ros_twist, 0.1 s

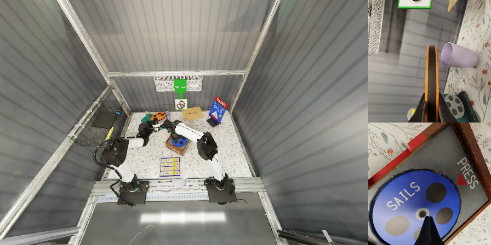R 344 -17 116, 30 -12 -94, 37 -90 23, 0. L 483 181 175, 94 -32 -15, -22 -20 -96, 14. Camera -135 -67 901, 63 1 -78, -2 -100 -2

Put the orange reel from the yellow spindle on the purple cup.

right_twist: {linear: {x: 0.000, y: 0.000, z: 0.000}, angular: {x: 0.00, y: 0.00, z: 0.00}}
right_gripper: {position: 0.000}
left_twist: {linear: {x: -0.011, y: -0.020, z: -0.013}, angular: {x: 0.21, y: -0.27, z: -0.12}}
left_gripper: {position: 0.000}
